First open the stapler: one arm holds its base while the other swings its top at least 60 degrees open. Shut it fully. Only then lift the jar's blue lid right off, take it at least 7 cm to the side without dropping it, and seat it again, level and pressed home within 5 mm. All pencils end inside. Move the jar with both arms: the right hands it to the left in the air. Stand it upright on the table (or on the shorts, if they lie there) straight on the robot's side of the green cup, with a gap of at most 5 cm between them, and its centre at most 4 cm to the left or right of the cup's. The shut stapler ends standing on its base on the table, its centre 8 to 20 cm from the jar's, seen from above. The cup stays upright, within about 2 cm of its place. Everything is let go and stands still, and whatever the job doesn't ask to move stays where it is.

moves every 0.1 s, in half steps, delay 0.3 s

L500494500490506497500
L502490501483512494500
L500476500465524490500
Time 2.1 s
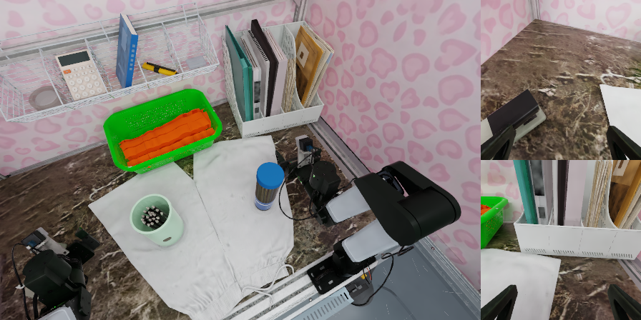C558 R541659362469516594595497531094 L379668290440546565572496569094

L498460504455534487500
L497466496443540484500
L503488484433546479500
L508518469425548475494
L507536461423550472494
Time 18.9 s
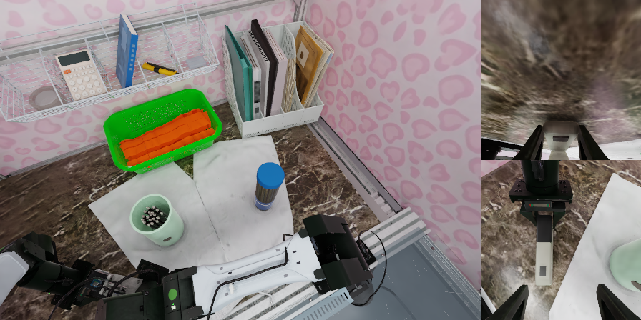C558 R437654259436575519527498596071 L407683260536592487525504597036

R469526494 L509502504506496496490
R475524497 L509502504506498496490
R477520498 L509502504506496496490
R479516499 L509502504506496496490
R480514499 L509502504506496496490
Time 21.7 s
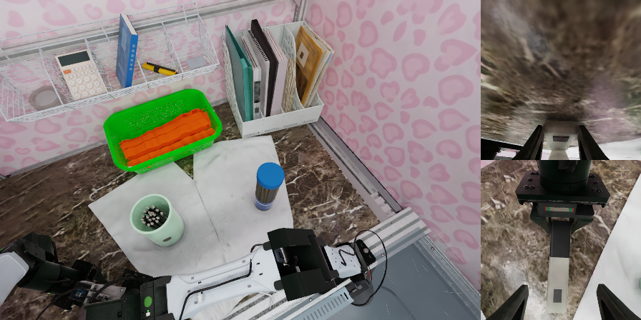C558 R427662256437576516524500597071 L408683260536592488525503597036

R473548505498502490493 L496500498494500488500
R491536505498502490500 L498500499495500491500
R496530505500502491491 L498500499497502492500
R496526505500502491492 L499500497497502492500
R493526505499502493500 L499500497496502489500
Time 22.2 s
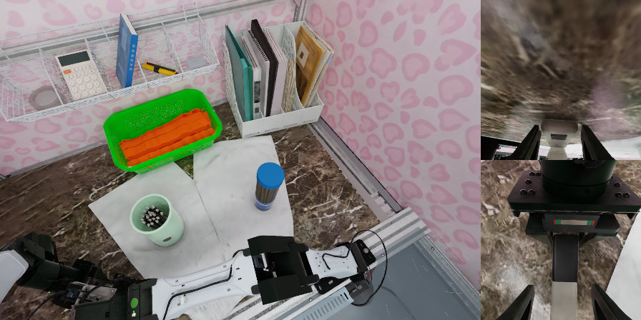C558 R419670256438577516525500597059 L408683261540591487524503597042

R497530505500502491500 L497500496497502492500
R502530505500502491500 L497500496497502492500
R499526506500502491500 L497500496497504492500
R500524504500502491500 L499500497497504492500
R498524504500502491500 L497500496496504494500
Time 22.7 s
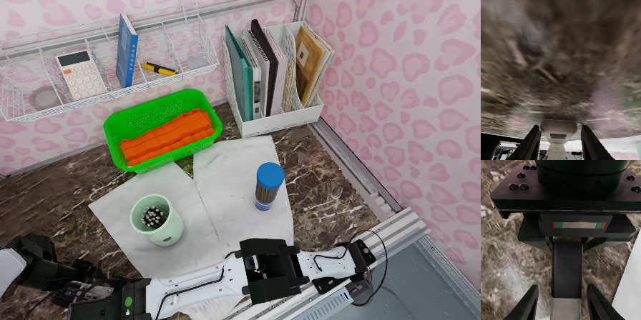C558 R417673257439578516525499597051 L408683261543589487524503597042

R505522504500502491500
R510520503499502493500 L497500496
R512516503499502493500 L497500496
R512514503499502493500
R512512503499502493500
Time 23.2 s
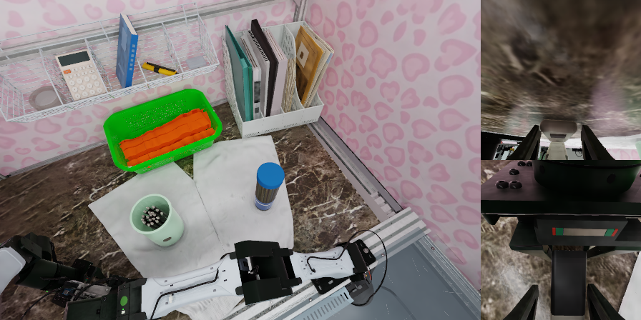C558 R415675257440579516525499597051 L408683261545588486525503597042

R512514503499502493500 L497502496
R510512503501502494500
R510512503
R510512503
R510512503
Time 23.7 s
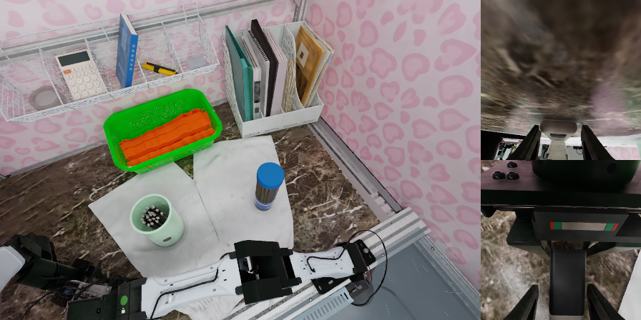C558 R415675257441579516525499597051 L408683261547587485526503597042

R510512503
R510512503
R509510504
R507510503
R507510503
R507510503
R507510503
R507510503
R507508503
R507510503
R507508503
R506510505
R507510503
R507510508 L501500498499500502460
R508510511 L499500497499500502460
R509508509 L499500497499500502466
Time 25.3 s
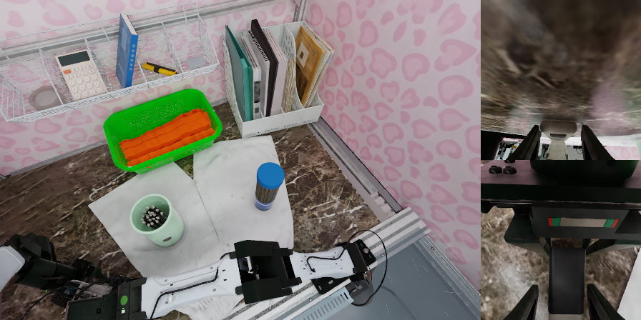C558 R415676257441579516525499597051 L408683261547587485526503597042

R510510507 L499500497499500502466
R509510504 L499500497499500502466
R509510504
R509508504
R508508502
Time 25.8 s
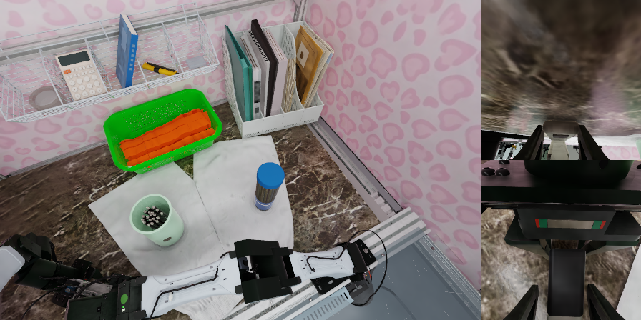C558 R416676258442580517526499597051 L408683261547587485526503597036

R508508502
R508508502
R508508502
R510508503
R508508502
R508506502
R505502503
R505502503
R505502503
R505502503
R505502503
hold
R502496501
R502496501
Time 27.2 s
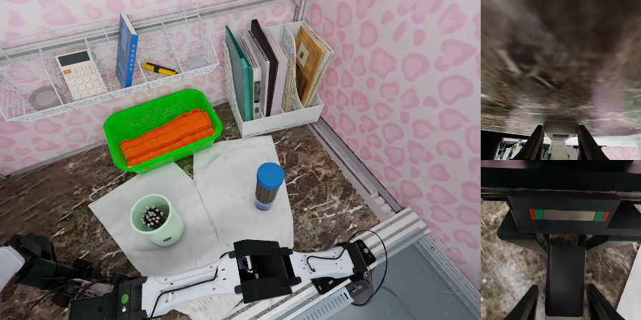C558 R416677258443580517526498597051 L408683261547587485526503597036

R502496501
R502496501
R502496501498500499495
R502496501498500499495
R502496501499500502495
R500496500499500502495
R498494499499500502495
R494484499498500504495
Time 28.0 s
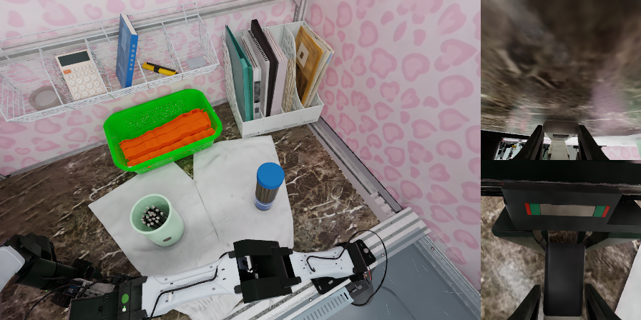C558 R417678259443581517526498597045 L408683261547587485526503597036

R495482497497500505495
R495482497497500505495
R494482499497500505495
R494482499498500504495
R494482499500500504495
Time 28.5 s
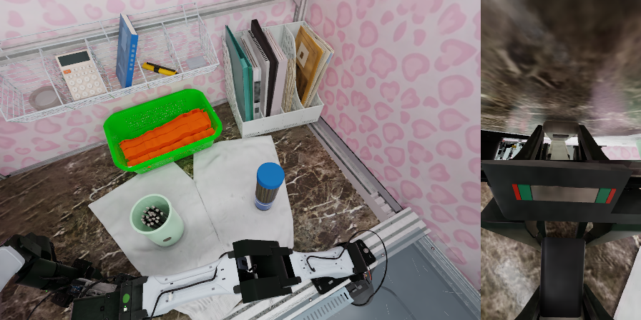C558 R417679259444581517526498597036 L408683261547587485526503597036

R495482502500502504495
R495482502500502504495
R495482502502502505495
R495482502503500504495
R495476502504500511508
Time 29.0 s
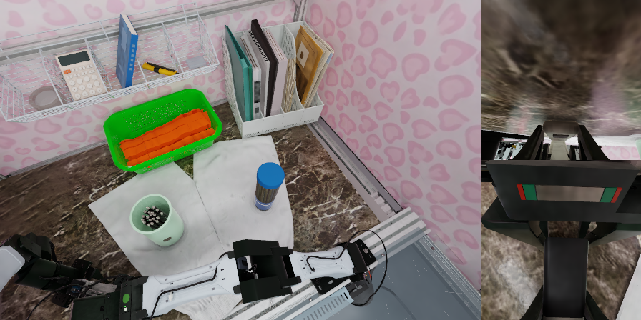C558 R417679258444582516526499597031 L408683261547587485525503597036

R496470503507500519500
R502454501510500534500
R505438503515502543500
R513426500519502549500
R516422499520502552500
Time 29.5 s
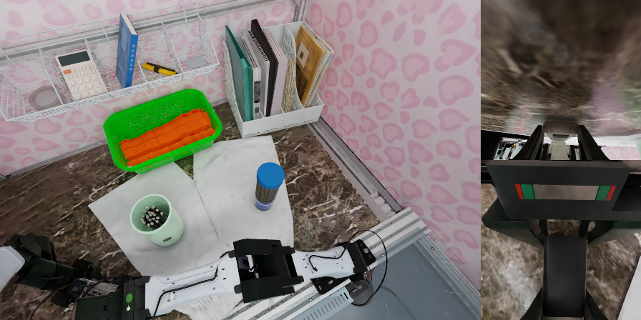C558 R417679258439578515526501597031 L408683261547587485525503597036

R521422499521504554500 L493500501
R523424498521504554500 L489500504505502504490
R529428496521504552500 L487500505504504506490
R534436494521504552500 L486500506505504507490
R538442494521504552500 L487502505505504507490
